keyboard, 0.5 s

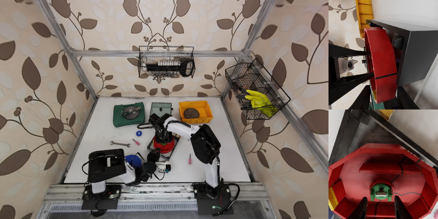R -3 820 393, -1 100 1, 100 1 6, 41. L -37 832 333, 39 31 87, -12 95 -28, 40. Camera 885, 0 78 63, 100 0 0

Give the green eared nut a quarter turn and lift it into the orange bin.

R> a1 L> x14
